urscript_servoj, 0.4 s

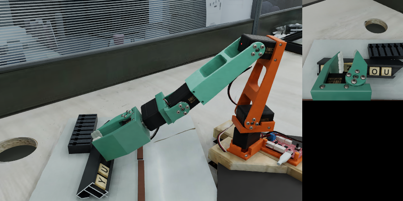R joints -19 -15 50 -10 -85, 207 64 63, 82 26 -51, 29 -96 -2, 16. Camera 53 400 298, 21 -88 -42, -97 -23 -1
servoj([-0.3251, -0.2637, 0.8675, -0.1724, -1.4889])
rq_move(206)

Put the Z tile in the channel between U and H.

rq_move(166)
